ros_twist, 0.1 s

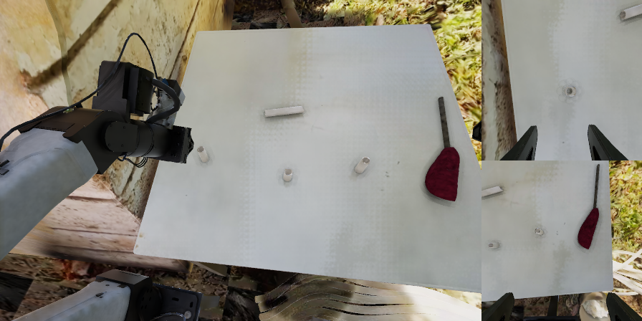R 272 -279 300, 45 -1 -89, -2 -100 0, 92. L 311 219 135, 51 -4 -86, -7 -100 1, 51. Camera 58 3 553, 47 16 -87, 18 -98 -8

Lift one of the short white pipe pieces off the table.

right_twist: {linear: {x: 0.000, y: 0.000, z: 0.000}, angular: {x: 0.00, y: 0.00, z: 0.00}}
right_gripper: {position: 0.092}
left_twist: {linear: {x: 0.014, y: -0.023, z: -0.077}, angular: {x: 0.01, y: -0.06, z: 0.00}}
left_gripper: {position: 0.050}
